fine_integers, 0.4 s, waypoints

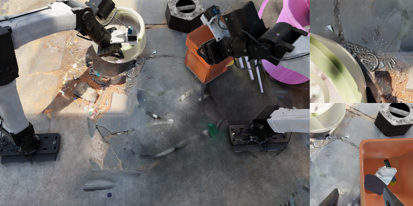R 242 -213 203, 55 35 -76, 53 -85 0, 63. L 303 78 97, -1 -45 -89, -100 7 -3, 14. Camera -200 -17 781, 40 -3 -92, -5 -100 1
24153,-21276,20312,-26672,-7603,-9904,6315,30295,7804,9715,18830,-20447,4830,1372

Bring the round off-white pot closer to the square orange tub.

24618,-20925,20734,-26538,-7453,-10336,6224,27534,6036,8572,17702,-20456,4449,0
